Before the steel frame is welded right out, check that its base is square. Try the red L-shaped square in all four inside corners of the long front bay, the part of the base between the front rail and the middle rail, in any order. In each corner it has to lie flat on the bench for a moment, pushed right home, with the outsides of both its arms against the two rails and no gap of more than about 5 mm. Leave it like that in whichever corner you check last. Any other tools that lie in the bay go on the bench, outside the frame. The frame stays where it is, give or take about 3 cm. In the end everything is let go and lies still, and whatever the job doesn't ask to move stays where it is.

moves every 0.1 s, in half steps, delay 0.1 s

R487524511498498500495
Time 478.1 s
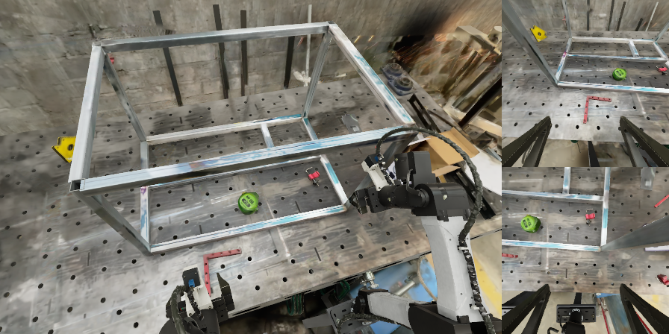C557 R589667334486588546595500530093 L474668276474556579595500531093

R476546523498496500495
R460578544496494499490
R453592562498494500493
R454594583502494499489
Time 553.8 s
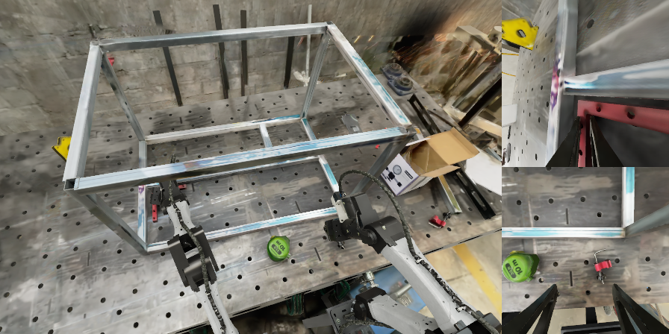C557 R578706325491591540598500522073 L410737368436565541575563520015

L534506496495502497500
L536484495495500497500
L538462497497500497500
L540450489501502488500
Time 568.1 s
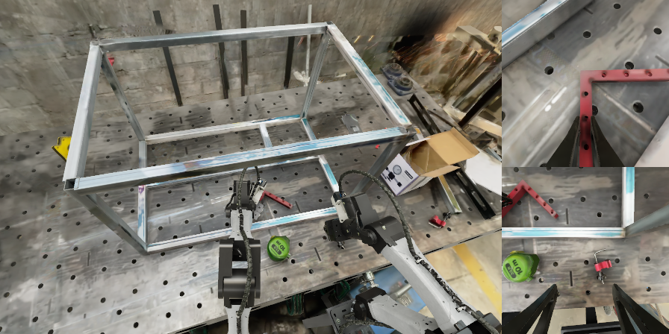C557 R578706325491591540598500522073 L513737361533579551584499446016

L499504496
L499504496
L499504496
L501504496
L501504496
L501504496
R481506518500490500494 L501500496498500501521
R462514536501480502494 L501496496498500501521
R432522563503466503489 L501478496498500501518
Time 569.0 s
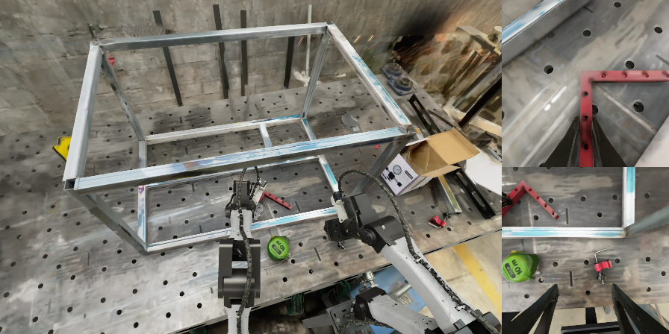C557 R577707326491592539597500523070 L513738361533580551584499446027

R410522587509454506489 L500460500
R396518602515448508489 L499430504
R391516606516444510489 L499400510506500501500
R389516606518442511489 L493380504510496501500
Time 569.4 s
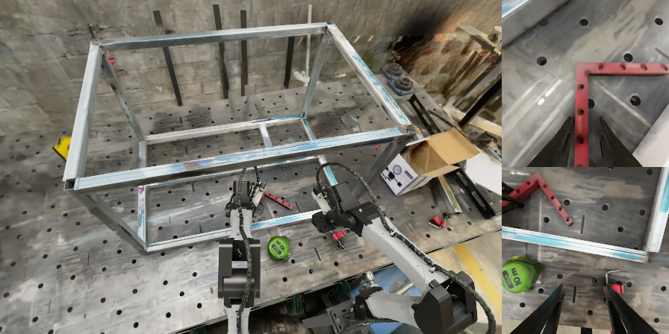C557 R566715336484593534591501542053 L513738358533582546584496447036

R387516606517442513490 L484370490510490502500
R388520602515442512494 L465378460507480504500
R386522599514440512500 L448394435503470505500
R396520587514444510500 L429420406496460507500
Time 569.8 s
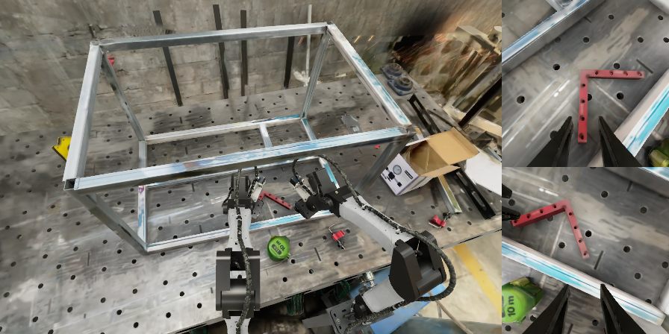C557 R549721354471591530575502566041 L510723354531581549587495452036

R407518575512448509500 L418438391492452508500
R427514552508458508500 L413446385490448508500
R443510539506466508500 L411446385489446510500
R463504517505478505500 L409444386491446510500
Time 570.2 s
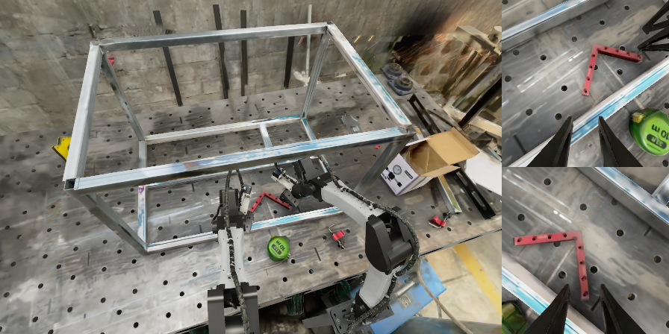C557 R539725364463589527561501579041 L499718338521585548595494470036

R476502506503486505500 L410448382489446512500
R484500500501490504500 L409452378487446511500
R485500500501492504500 L412456375485448511500
R487500503501494504500 L421464381485452511500
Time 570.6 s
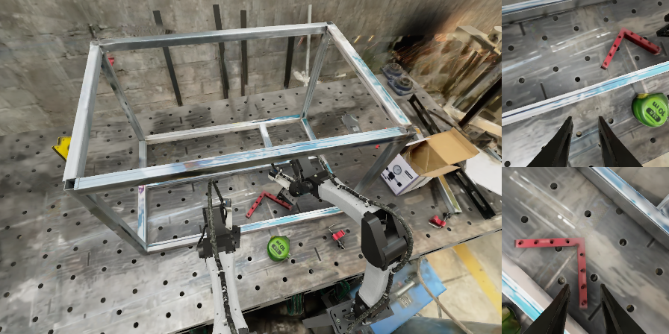C557 R537725365461588526557500583041 L486711320507588547600494496036

R487500503 L429468387487458509500
R489500503 L448476411487468509500
R491502502 L462478431490476508500
R496500501 L480484458494486509500
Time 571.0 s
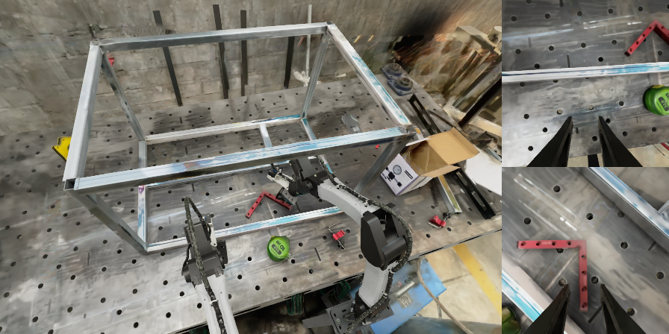C557 R536725365459587526555501584041 L475708305497591542598496517036

L488484474498490510500
L491484485499494510500
L491482487502496509500
L492482490502496509500
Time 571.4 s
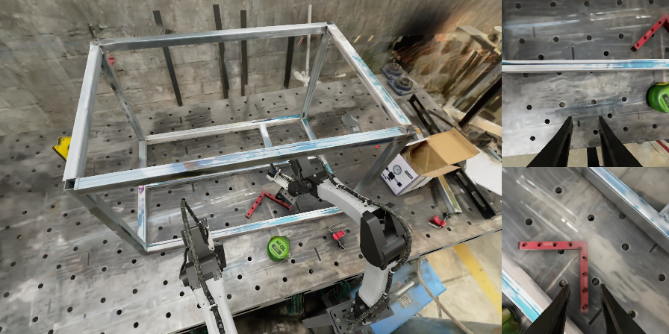C557 R535725365458587526554501584041 L474708302495592539598496521036

L492482492502496509500
L493484494502496509500
L495490497500498506500
L496494499
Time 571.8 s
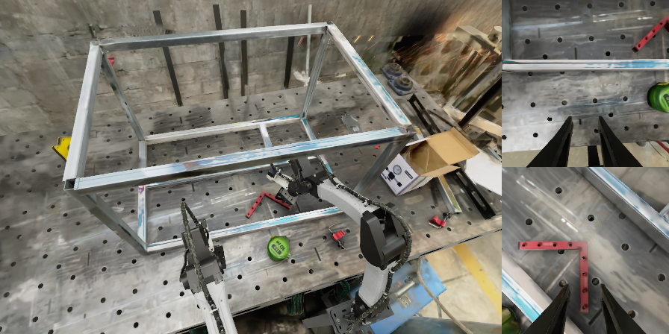C557 R535725365458587526554501584041 L474707301492591540597498522036

L498496501
L501496504
L501496504
L501496504
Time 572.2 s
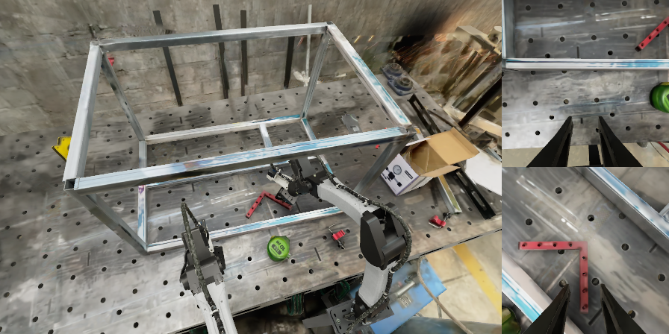C557 R535725365458587526554501584041 L473706301491592539597500523036

L501494504
L499496504
L499496504
L499496504
L500496502
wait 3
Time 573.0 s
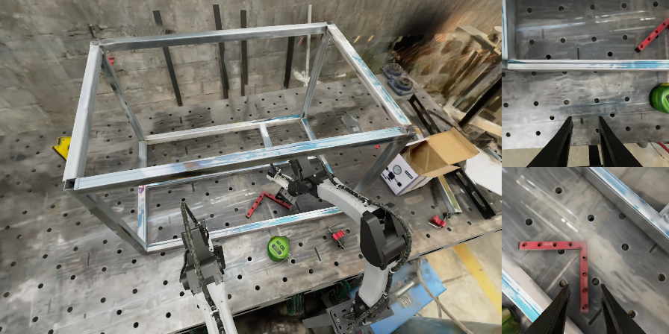C557 R535725366458587526554501584041 L473706301491591540597500523036

R498516500
R496532499
R494546499
R498556493
R499554489
R500544492
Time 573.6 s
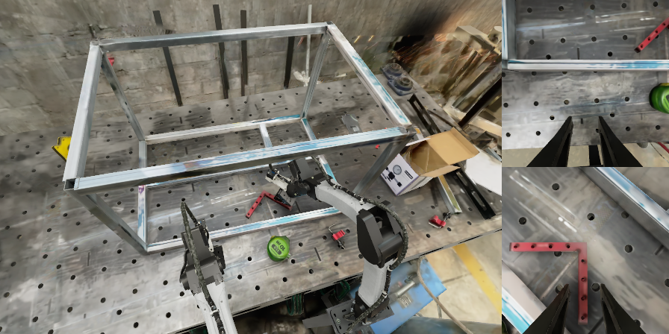C557 R534730366458587526554501584041 L473706301491591540597500523036

R500534494
R501532494
R502534492
R502536490
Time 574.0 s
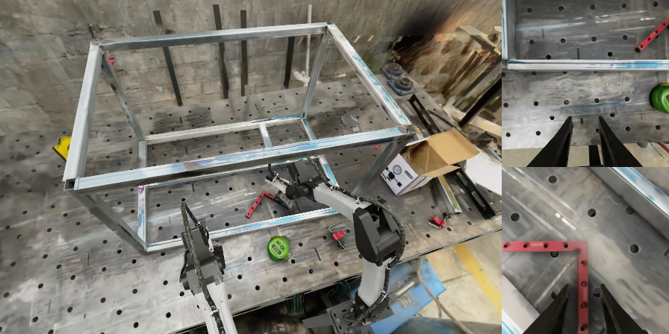C557 R534733366458587527554500584041 L473706301491591540597500523036

R503536488
R503530488
R502524490
R502518490
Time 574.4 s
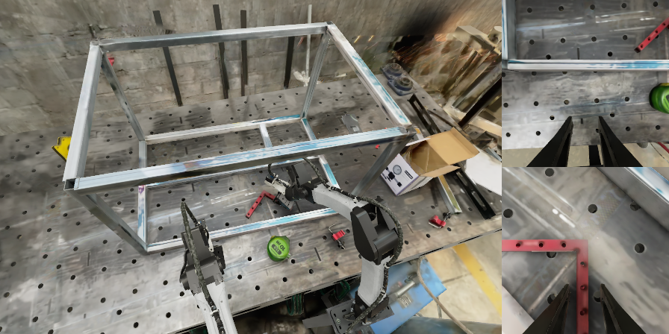C557 R534736367458587527554500584041 L473706301491591540597500523036

R505516489
R505516489
R505518489
R505514489
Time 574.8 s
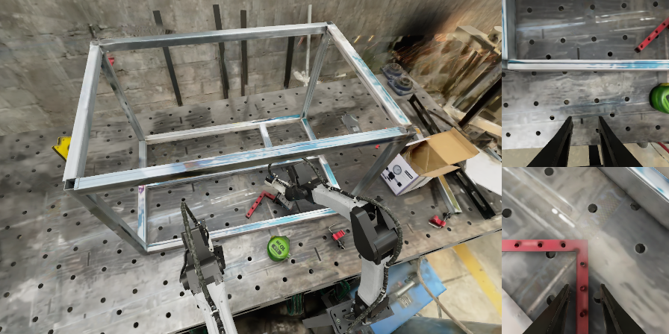C557 R534736366458587527554500584041 L473706301491591540597500523036

R502510492
R503504497
R502502500
hold
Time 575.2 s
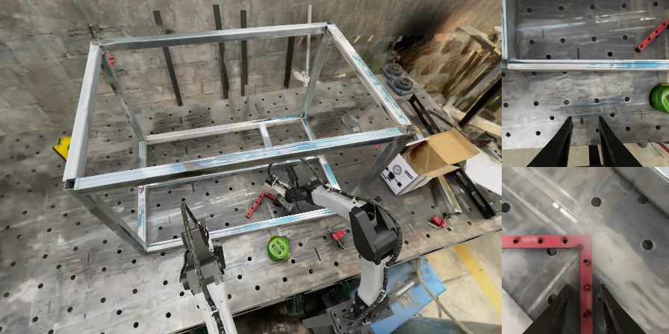C557 R534738365458587526554501584041 L473706301491591540597500523036

hold
R502500500499500498460
R502500500499500498460
R500500500499500498482
R500500500500500498485
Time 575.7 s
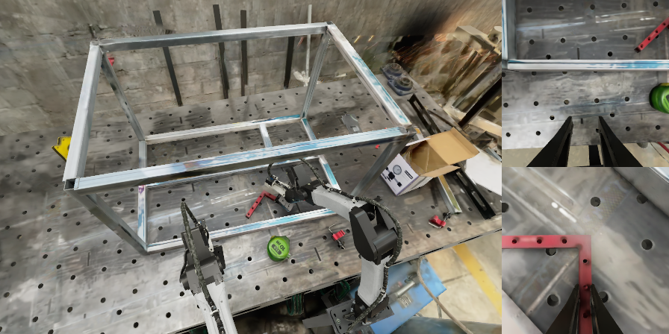C557 R534738365458587526554501584016 L473706301491591540597500523036

R500500500499500498485
R500500500498500500485
R500484500
R500468498
R502442499
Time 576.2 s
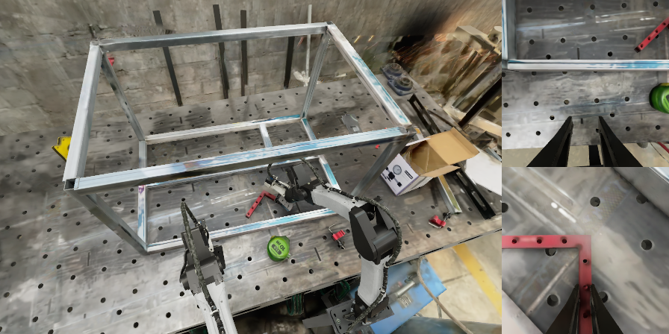C557 R534738365459588525554501584016 L473706301491591540597500523036

R498416500
R511404513505506503490
R522394528510514509490
R555402553514534510490
